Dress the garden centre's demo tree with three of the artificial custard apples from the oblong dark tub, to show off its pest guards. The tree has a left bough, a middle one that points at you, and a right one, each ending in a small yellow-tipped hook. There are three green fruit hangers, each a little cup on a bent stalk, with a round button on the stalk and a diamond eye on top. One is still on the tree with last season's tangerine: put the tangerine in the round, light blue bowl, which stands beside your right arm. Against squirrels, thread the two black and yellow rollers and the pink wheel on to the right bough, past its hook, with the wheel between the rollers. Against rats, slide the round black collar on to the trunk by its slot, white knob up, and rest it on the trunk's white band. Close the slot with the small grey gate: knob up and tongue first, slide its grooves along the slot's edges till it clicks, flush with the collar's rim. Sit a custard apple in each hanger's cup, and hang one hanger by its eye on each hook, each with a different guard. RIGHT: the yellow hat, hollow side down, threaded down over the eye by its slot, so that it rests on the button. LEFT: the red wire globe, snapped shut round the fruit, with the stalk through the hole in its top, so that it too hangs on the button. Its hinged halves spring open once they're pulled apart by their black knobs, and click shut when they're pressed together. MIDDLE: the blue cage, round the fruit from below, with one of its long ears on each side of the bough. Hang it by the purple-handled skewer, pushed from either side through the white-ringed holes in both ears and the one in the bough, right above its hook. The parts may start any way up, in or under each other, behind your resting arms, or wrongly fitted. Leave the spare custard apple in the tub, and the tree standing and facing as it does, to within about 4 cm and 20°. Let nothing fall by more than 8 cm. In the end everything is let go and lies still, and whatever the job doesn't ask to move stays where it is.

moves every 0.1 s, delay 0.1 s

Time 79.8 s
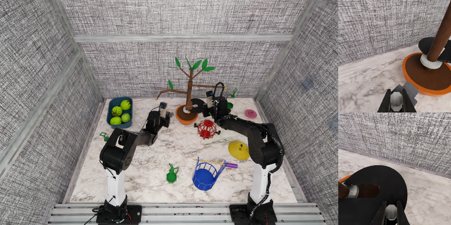C550 R553691424471545584594499533015 L496691411540527587591499458014

L500498500
hold
hold
hold
hold
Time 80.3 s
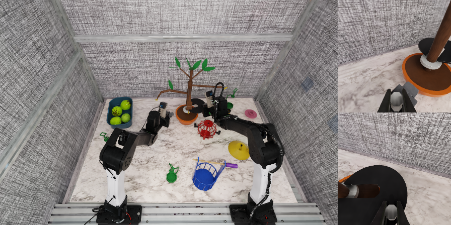C550 R553691424471545584594499533015 L496691411541526588591499458014

hold
R501500499
R502500498
R502500498
R502500498
R502500498
R502500498
R502500498
R502500498
R502500498
R502500498
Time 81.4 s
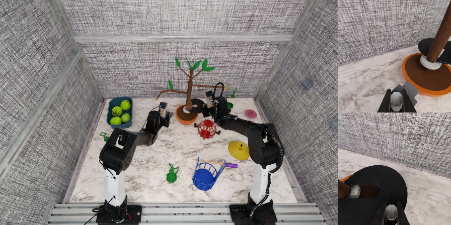C550 R552691424470546584594500534015 L496691411541526588591499458014

R502499499
R502498499
R501498499
R502498499
R502498499
R502498499
R501498499
R501498499
R502498499
R502498499
R501498499
R501498499
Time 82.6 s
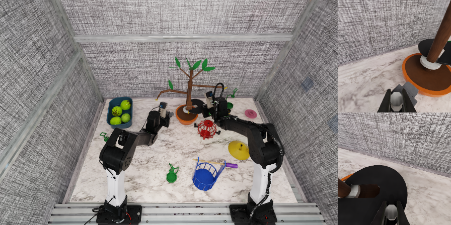C550 R552692424470545584594500534015 L496691411541526588591499458014

R501498499
R502498499
R501498499
R501498499
R502498499
R499498498
R497498498
R495498497
R495498497
R492498496
R490498495
R488497495
R487496495
R489496495
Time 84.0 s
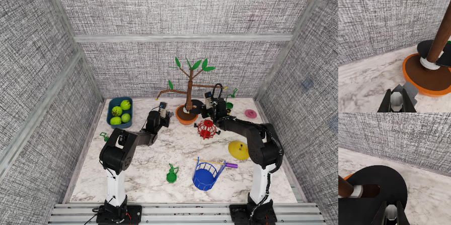C550 R550692423470546584594499534015 L496691411541526588591499458014

R488496494
R488496494
R488496494
R488496494
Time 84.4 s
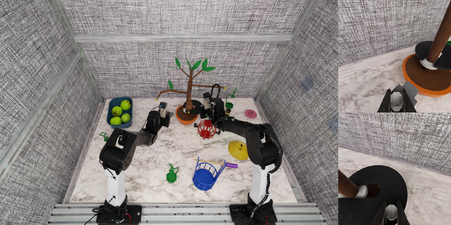C550 R547692422469546584594500535015 L496691411541526588591499458014

R490496495
R492496495
R492496495
R491496495
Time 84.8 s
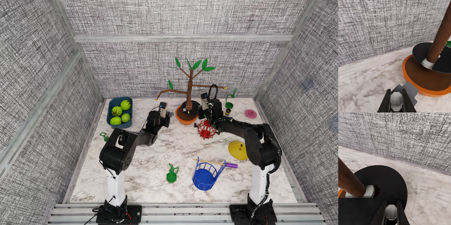C550 R544692421469545583594500535015 L496691411541526588591499458014

R492496495
R491496495
R491496495
R492496495
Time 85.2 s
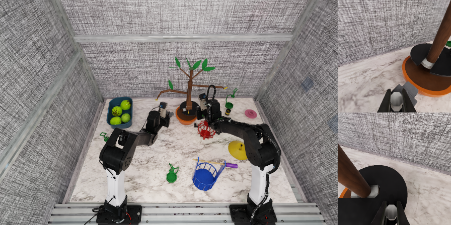C550 R542692420469545583594499535015 L496691411541526588591499458014

R492496495
R492496495
R493496496
R495496496
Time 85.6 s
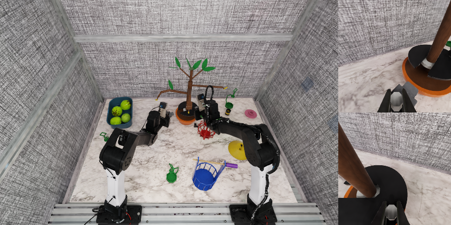C550 R539692419469545583593499536015 L496691411541526588591499458014

R497496497
R499496498
R499496498
R499496498
R499496498
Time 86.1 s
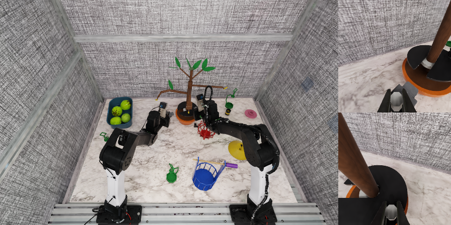C550 R539692419469545584594499535015 L496691411541526588591499458014

R500496498
R500496499
R500496499
R501496500
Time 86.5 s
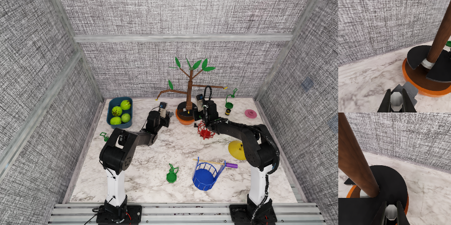C550 R538692419470546584594499534015 L496691411541526588591499458014

R501496500
R500496500
R500496500
R500496500
R500496500
R501496500
R500496500
R501496500
R500497500
R500496500
R500496500
R501496500
R500497500
R500496500
R501497500
R500498500501500501490 L503501503
R499499500 L506501505
R499500500502501502490 L508501507
L507503507
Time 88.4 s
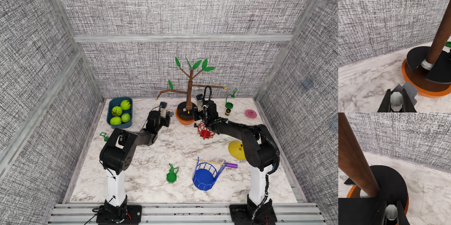C550 R538692419470546584594499534015 L498689412541525588591499458014

L506509507
L505515507497500501490
L506518508496500501490
L506519507496500501490
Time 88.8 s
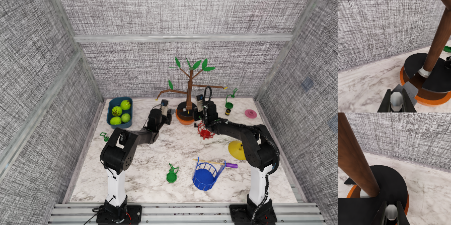C550 R538692418471545584594500533015 L499686413542522588590499457014

L505518505496500501490
L503518503495499501490
L502517503495499502490
L501517503496499502490
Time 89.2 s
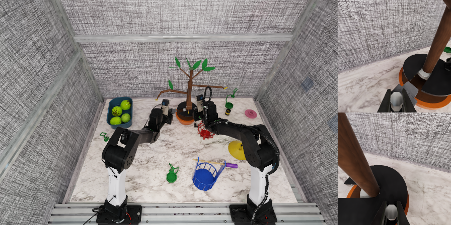C550 R538692418471544585594500533015 L500687414542522588590499457014

L500518503495499502490
L500520502495499502490
L500520502495500502490
L500519502495500502490
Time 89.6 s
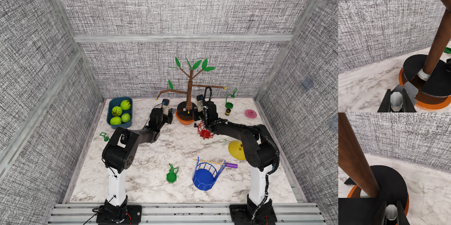C550 R538692419471544585594500533015 L500686414542522588590499457014

L500519502495500502490
L500519502495500502490
L500519502495499502490
L500519502495499502490
L500518501496499502490
L500515501496500501490
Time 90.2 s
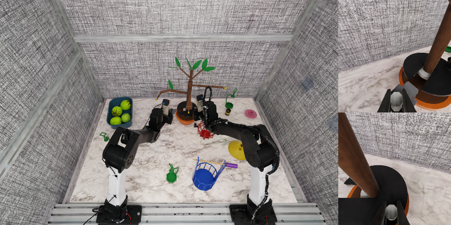C550 R538692419471544585594500533015 L500688415542523588590499457014

L500513501497500501490
L500513501497500501490
L500513501497500501490
L500513501497500501490
L500513501497499501490
L499513501497499501490
L500513501497500501490
L500513501497500501490
L500513501497500501490
L500513501497500501490
L500513501497500501490
L502513502497500501490
L504512503
L506512504
L508512503
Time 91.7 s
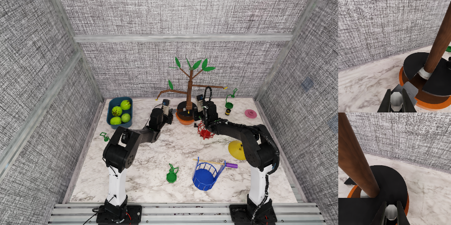C550 R538692419471544585594500533015 L501688415542523588590499457014

L506513502
L503514501497499501490
L500514501497499501490
L499513501497499501490
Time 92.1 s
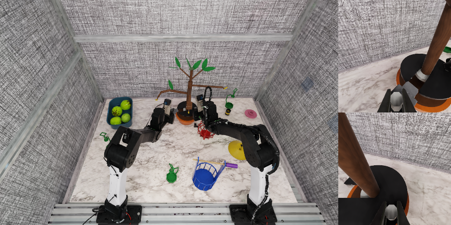C550 R538692419471544585594500533015 L503688415542523588590499457014

L500513501497499501490
L500513501497499501490
L500513501497499501490
L500513501497499501490
L500513501497499501490
L500511501
L500508501
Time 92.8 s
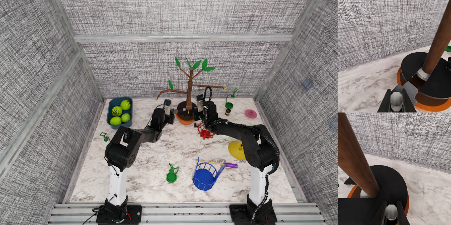C550 R538692419471544585594500533015 L503689415542524588590498457014

L500507501
L500507501
L501507501
L500507501
L500507501
L500507500
L500507500
L500507500
L500508500
L500508500
L500507500
L500507500
L500507500
L500507500
L500507500
L500506500
L500504500
hold
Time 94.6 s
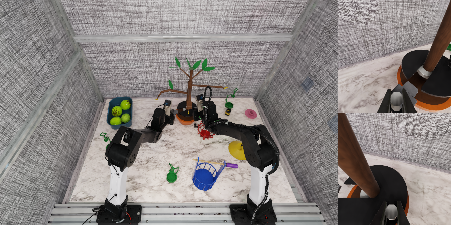C550 R538692419471544585594500533015 L503691415541526587591498458014

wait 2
L503499501
L504499502
L506499503
L506500503
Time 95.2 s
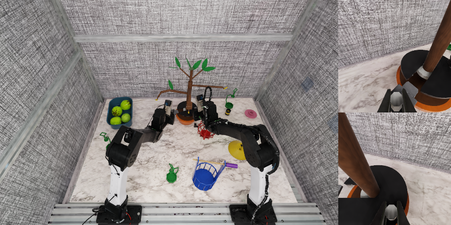C550 R538692419471544585594500533015 L504691416541525588591498458014

L504500502
hold
hold
hold
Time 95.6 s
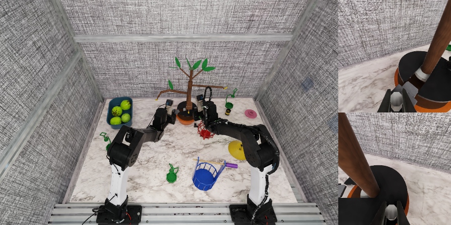C550 R538692419471544585594500533015 L505691416541525587591498458014

hold
L502500501
L505500502
L505500502
L504501501
hold
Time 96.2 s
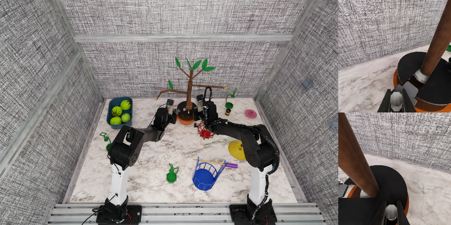C550 R538692419471544585595500533015 L506691417541525587591498458014

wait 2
L502500501
L505500502
L507500502
L508500502
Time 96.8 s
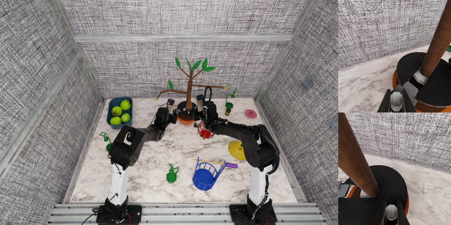C550 R538692419471544585595500533015 L508691417541525588591498458015

L505500501
L502500501
hold
hold
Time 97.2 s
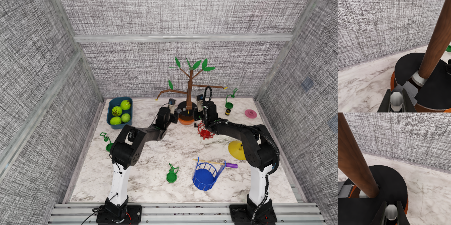C550 R539692419471544585595500532015 L509691418541526588591499458015

R498501500 L504499501
R498501500 L507499502
R498501500 L506500502
R496501499 L508500501
R496501499 L508500501
R496501499 L507500501
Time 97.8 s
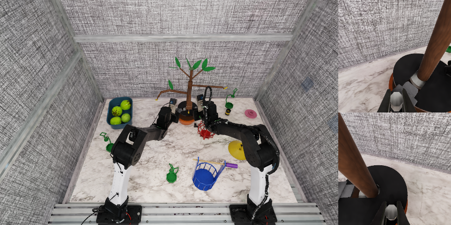C550 R539692419472544585595500532015 L510691419541526588591499458015

R496501499 L508500501
R496501498 L508500501
R496501498 L507500501
R495501498 L508500501
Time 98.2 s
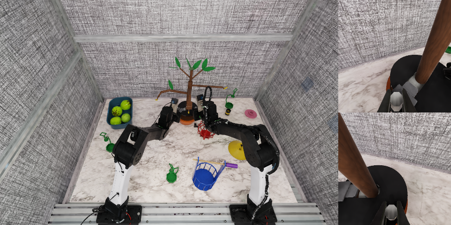C550 R539692419472544585595500532015 L512691419541525588591499458015

R495501498 L509500501
R495501498 L508500501
R495501498 L508500501
R494501498 L510499502
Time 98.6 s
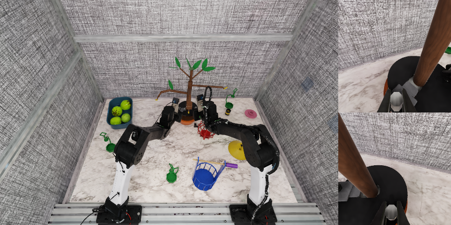C550 R539692419472544585595499531015 L514691420540526588591499458015

R494501498 L509499502
R493500498 L508498501
R500500500500500500490 L500500500500500500490
hold
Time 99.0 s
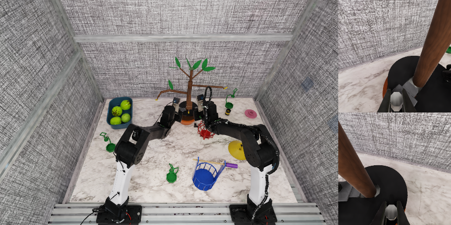C550 R540692419473544586595499530015 L514691420541527587591499458014

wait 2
R498500499 L502500500
R498500499500499500490 L503500500
R497500499 L504500500
R495500498500498500490 L505500500500501500490
R495500498 L507500500
R494500498500497500490 L508500499
R493500497500496500490 L508500500
R491500497500495500490 L507500500
R492500497500495500490 L507500499
R492500497500496500490 L507500499
R491500497500496500490 L507500499
R492500497500496500490 L507500499
R491500497500496500490 L507500499
R492500497500496500490 L507500499
R492500497500496500490 L507500499
R492500497500496500490 L507500499
R492500496500496500490 L508500498
R492500496500496500490 L508500497
R492500496500496500490 L508500496
R492500496500496500490 L508500495
R492500496500496500490 L508500495
R492500496500496500490 L508501495
R492500496500496500490 L508500495
R492500496500496500490 L508500495
R492500496500496500490 L508500495
R492500496500496500490 L508500495
R492500496500496500490 L508501495
R492500496500496500490 L508501495
R491500495500495500490 L509500494500503499490
R490500495500494501490 L511500493500504499490
R489500494500494501490 L512500493500505499490
R488500494499493501490 L513500492500506499490
R488500494499493501490 L513500492500506499490
R488500494499493501490 L513500492500506499490
R488500494499493501490 L513500492500506499490
R488500494499493501490 L513501492500506499490
R488500494499493501490 L513500492500506499490
R488500494499493501490 L513500492500506499490
R488500494499493501490 L513500492500506499490
R488500494499493501490 L513500492500506499490
R487500493499492502490 L514500491500506499490
R486500492499492502490 L515501490499507498490
R485500492499491502490 L516500490499508498490
R485500491499491502490 L517501489499509498490
R485500491499491502490 L517501489499509498490
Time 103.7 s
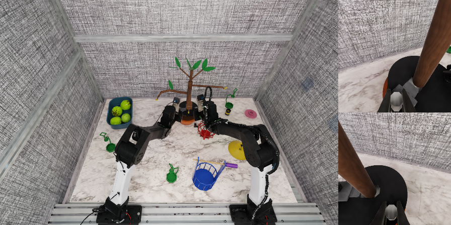C550 R538692418470544585594500533015 L515691420541527587591499458014

R491500493499494502490 L514501491500507499490
R491500493499494502490 L514501490500507499490
R491499493499494502490 L514501490499507499490
R491500493499494502490 L514501490499507499490
R491500493499494502490 L514501490499507499490
R491500493499494502490 L514501490499507499490
R491500493499494502490 L514501491500507499490
R491500493499494502490 L513501491500507499490
R491500493499495502490 L513501491499507499490
R491500493499495502490 L513501491500507499490
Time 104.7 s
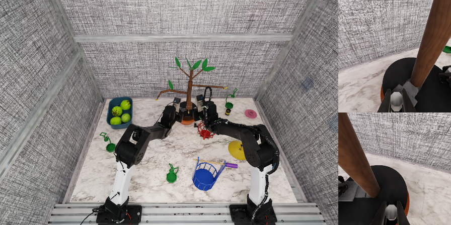C550 R538692418470544584594500534015 L515691420541527587591499458014

R491500493499495502490 L513501491500507499490
R491500493499495502490 L513501491500507499490
R491500493499495502490 L513501491500507499490
R491500493499495502490 L513501491499507499490
R491500493499495502490 L512501491499507499490
R493500495499496501490 L510501493500505499490
R495500496500497501490 L507501495500504499490
R495500497 L506500496500503499490
R497500498500498501490 L504500497500502500490
R499500499500500500490 L502500499500501500490
R499500500 L501500499
R499500500500500500529 L501500499500500500531
R499500500500500500529 L501500499500500500531
R500500500500501500524 L500500500500499500524
R512500505500505499500 L489500506500495501500
R512500505500505499500 L488500506500495501500
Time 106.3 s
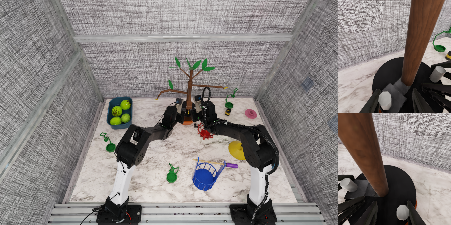C550 R535692417465544583592501538044 L519691418546527585588498453044

R512500505500505499500 L488501506500495501500
R512500505500505499500 L488501506500495501500
R512500505500505499500 L488500506500495501500
R512500505500505499500 L488501506500495501500
R512500505500505499500 L488500506500495501500
R511500504500505499500 L488500506500495501500
R511500504500504498500 L488501507500495501500
R510500504500504498500 L488500507500495501500
R510501504500504498500 L488501506500495501500
R509500503500504498500 L488501506500495501500
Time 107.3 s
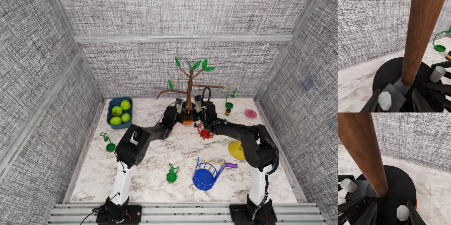C550 R535692417465544583593501538044 L519691418546527585588498453044

R510502503500504498500 L488500506500495501500
R510502503500503498500 L488501506500495501500
R510502503500504498500 L488501506500495501500
R509502502500503498500 L488501506500495501500
R509502502500503498500 L488500507500495501500
R510502503500504498500 L488500507500495501500
R509502503500504498500 L488501506500495501500
R509502503500504498500 L488500506500495501500
R510502503500504498500 L488500506500495501500
R510502503500504498500 L488500506500495501500
R510502503500504498500 L488501506500495501500
R510502503500504498500 L488500506500495501500
R510502503500504498500 L489500506500495501500
R509502502500503498500 L489500506500495501500
R507502502500503499500 L489500506500495501500
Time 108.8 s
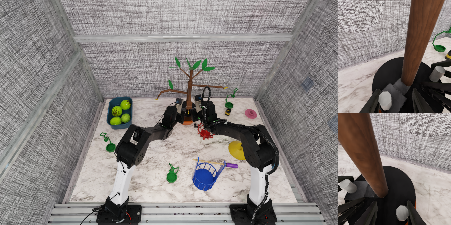C550 R535692418466544583593501537044 L519691418546527585588498453044

R506502501 L489500506500495501500
R506502501 L489500506500495501500
R505502501 L489500506500496501500
R505502501 L492500504500497501500
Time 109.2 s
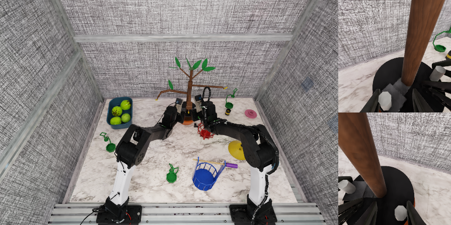C550 R535692418467544584593501537044 L519691418545527585589498454044

R505502501 L494500503
R505502501 L494500503
R511495489 L486496491500497500500
R517489477500502499500 L478492480500496501500
R516489477 L479491481501496500500
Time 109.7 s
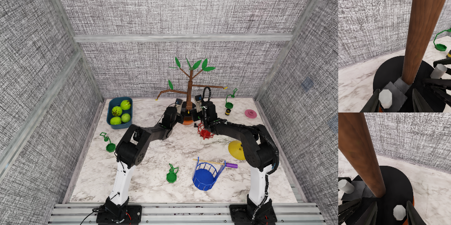C550 R537693416468546583593500536044 L517695415544531584589498454044

R521477476501502500500 L479474479504497499500
R525473477502502500500 L478469476505497498500
R529479474500503499500 L477472472504498499500
R534483476499502499500 L479467470504499499500
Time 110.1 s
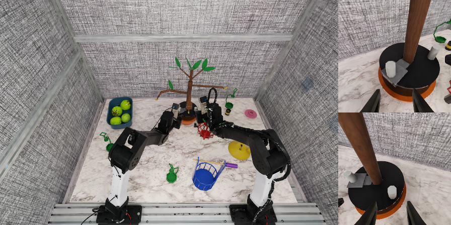C550 R544686409470543585595500533044 L511693406543533584589498455044

R537487479498502499500 L480465469504500499500
R541491480496501498500 L480468464503501500500
R530496483496500498500 L485476473
R528500485496499498506 L486481471500502502500
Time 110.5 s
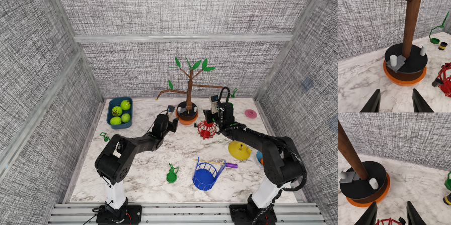C550 R556681407476543587596500527044 L506685398544530585589498455044

R530506485496498498506 L486486467498503503500
R536510485495498498500 L483488458497504504500
R530507487496498498500 L487487468499504503500
R526508491498498499500 L487488468499504503495
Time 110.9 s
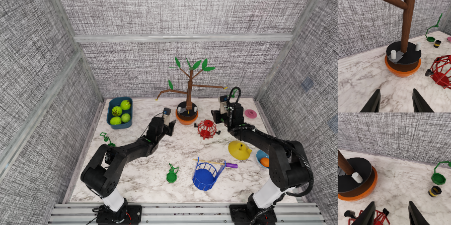C550 R571682405480546587597499523049 L501679387545531584588498453044

R525512494498497499500 L488493465498504504495
R530518496498497499500 L485495456496505505500
R525513498 L489493465498505504500
R521520502499497499500 L490492465498505504500
